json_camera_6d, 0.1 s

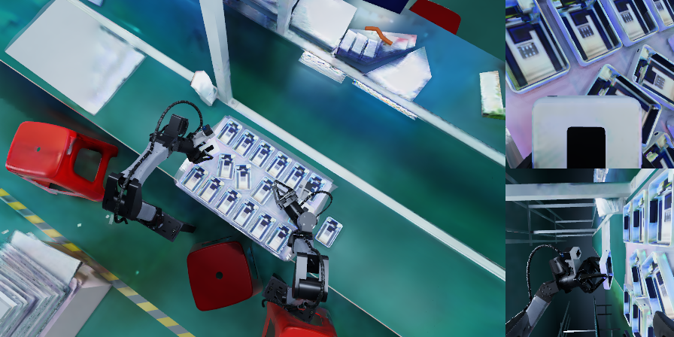R 86 65 1204, -58 -79 20, -1 25 97, 92. L -181 -69 1284, 64 14 75, 41 76 -50, 67. Camera 1317, 0 -22 -97
{"right": {"position": [0.086, 0.065, 1.204], "rotation": [0.814, -0.559, 0.155, -0.009, 0.254, 0.967], "gripper": 0.092}, "left": {"position": [-0.181, -0.069, 1.284], "rotation": [0.645, -0.632, -0.430, 0.414, 0.762, -0.498], "gripper": 0.067}}

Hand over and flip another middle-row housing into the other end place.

{"right": {"position": [0.086, 0.065, 1.204], "rotation": [0.814, -0.559, 0.155, -0.009, 0.254, 0.967], "gripper": 0.093}, "left": {"position": [-0.210, -0.080, 1.293], "rotation": [0.762, -0.474, -0.442, 0.374, 0.878, -0.298], "gripper": 0.061}}
